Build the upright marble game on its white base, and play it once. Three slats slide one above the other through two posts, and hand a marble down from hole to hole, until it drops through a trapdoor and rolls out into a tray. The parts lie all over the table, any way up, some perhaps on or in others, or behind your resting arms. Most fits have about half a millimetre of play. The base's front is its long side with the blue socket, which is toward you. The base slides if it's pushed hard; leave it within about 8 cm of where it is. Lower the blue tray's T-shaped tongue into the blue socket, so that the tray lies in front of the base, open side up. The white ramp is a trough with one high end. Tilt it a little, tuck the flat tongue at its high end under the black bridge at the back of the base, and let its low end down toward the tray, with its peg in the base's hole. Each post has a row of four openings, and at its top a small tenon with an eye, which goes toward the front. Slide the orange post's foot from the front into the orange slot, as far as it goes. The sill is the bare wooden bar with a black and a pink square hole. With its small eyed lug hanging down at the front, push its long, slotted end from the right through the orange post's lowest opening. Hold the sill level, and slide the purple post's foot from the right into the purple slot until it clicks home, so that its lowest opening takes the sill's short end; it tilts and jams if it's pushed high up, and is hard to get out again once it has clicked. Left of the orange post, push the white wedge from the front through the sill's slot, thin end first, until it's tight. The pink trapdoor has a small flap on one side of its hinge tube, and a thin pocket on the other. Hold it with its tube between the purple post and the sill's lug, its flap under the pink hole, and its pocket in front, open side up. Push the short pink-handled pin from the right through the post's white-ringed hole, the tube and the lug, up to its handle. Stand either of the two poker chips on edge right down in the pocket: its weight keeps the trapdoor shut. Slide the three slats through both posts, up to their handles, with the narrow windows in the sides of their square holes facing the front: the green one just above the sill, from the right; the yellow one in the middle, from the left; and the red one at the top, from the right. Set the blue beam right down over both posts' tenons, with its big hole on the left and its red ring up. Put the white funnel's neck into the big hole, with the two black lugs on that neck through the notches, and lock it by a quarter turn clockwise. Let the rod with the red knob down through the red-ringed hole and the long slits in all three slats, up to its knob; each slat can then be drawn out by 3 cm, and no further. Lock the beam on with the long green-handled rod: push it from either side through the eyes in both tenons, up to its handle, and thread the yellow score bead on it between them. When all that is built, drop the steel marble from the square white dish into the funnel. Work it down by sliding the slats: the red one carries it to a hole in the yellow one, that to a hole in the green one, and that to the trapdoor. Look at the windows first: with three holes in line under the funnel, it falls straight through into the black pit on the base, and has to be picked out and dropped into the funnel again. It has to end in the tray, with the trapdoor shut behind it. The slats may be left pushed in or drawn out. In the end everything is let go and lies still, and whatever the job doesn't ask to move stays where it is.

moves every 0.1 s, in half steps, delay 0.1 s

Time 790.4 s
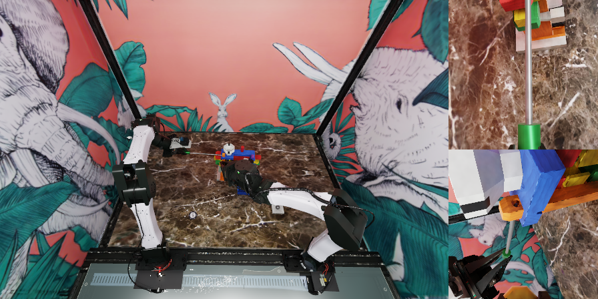C550 R498665369443535575512593465021 L455671388564575518494528404015

hold
R501504502
hold
R506504503497502499490 L501498502
R512504505 L503498501
R514504504496504500490 L504498500
R515506503496504500490 L506498499
R521508504494506501490 L509498499
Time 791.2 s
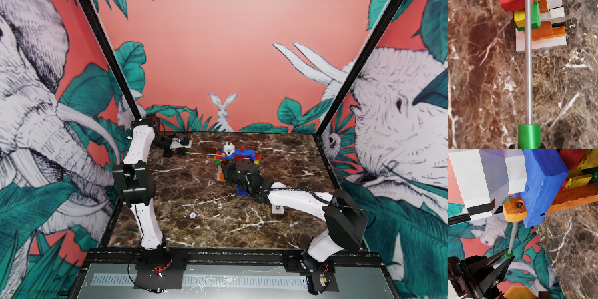C550 R499665369443534575511593466021 L455671388564575518494528404015

R521512504493506500490 L509498499
R525516504491506501490 L511498498
R527520503488506500490 L515498498503498501490
R524524502488506500490 L517498497
R525526499487506498490 L520496495
